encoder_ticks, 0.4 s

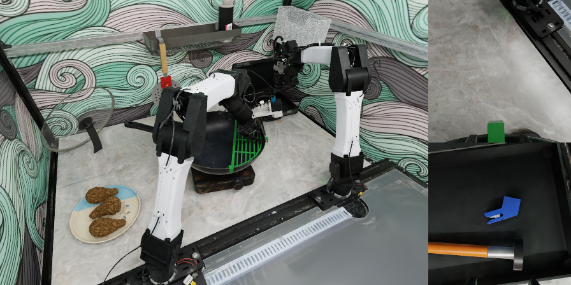R joints -11 116 98 -43 1 1, 496 -407 137, 49 -11 -86, -21 -98 1, 36. L joints -51 118 107 -64 37 66, 203 -110 173, -34 -55 -76, -85 53 0, 30. Camera -291 292 665, 70 -32 -64, -42 -91 -1
1924,3362,3164,1559,2057,2060,36,1467,3385,3269,1315,2470,2794,30

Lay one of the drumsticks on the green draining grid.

1924,3362,3164,1559,2057,2060,37,1534,3386,3386,1153,2454,2781,30
